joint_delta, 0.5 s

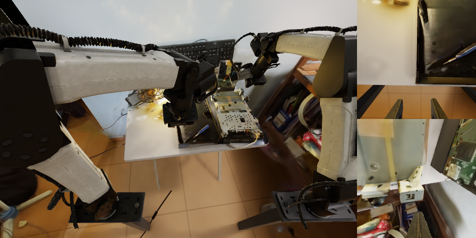R joints 7 131 115 -58 1 -87, 506 -249 88, 27 1 -96, 96 7 27, 0. L joints -50 93 73 -63 -12 -56, 230 93 131, 23 4 -97, 12 -99 -2, 33. Camera -90 91 529, 65 1 -76, 0 -100 -1

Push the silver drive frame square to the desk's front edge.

R515532504499493513500 L500500500500500500501
